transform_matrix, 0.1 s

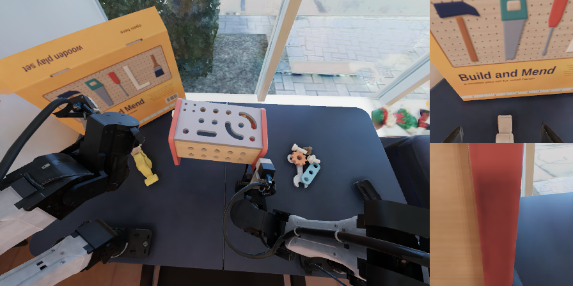R 239 -80 82, 99 -1 -17, -3 -99 -11, 14. L 276 314 197, 73 53 -44, 57 -82 -5, 67. Camera 72 17 559, 44 4 -90, 5 -100 -2
right matrix: 0.169 -0.028 0.985 0.239 -0.109 -0.994 -0.010 -0.080 0.980 -0.105 -0.171 0.082; gripper: 0.014
left matrix: 0.388 0.568 0.726 0.276 0.216 -0.822 0.528 0.314 0.896 -0.048 -0.441 0.197; gripper: 0.067

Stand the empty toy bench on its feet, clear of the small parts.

right matrix: 0.201 -0.006 0.980 0.238 0.006 -1.000 -0.007 -0.085 0.980 0.007 -0.201 0.046; gripper: 0.000
left matrix: 0.388 0.568 0.726 0.276 0.216 -0.821 0.528 0.314 0.896 -0.048 -0.441 0.197; gripper: 0.066
